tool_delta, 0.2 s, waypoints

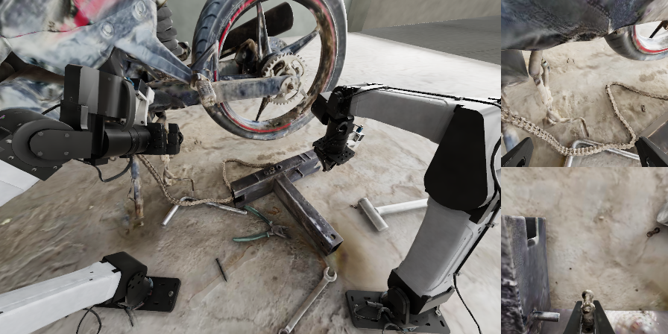R 238 426 423, 11 99 10, 50 4 -87, 11. L -232 261 377, 4 56 83, 100 2 -6, 95. Camera 554, -2 70 71, 100 3 0

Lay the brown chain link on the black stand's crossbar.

R522465484503497455495
